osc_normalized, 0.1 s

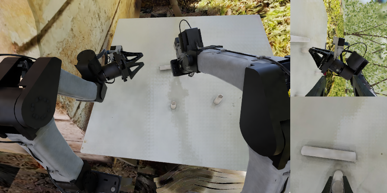R 498 -29 44, 53 21 -83, 37 -93 1, 18. L 431 122 154, 57 -82 -1, 3 1 100, 45. Camera 58 3 553, 47 16 -87, 18 -98 -8

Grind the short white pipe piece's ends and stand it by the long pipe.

[0.008, -0.016, 0.000, -0.003, 0.000, -0.005, 0.93, 0.000, 0.000, 0.000, 0.000, 0.000, 0.000, 0.04]
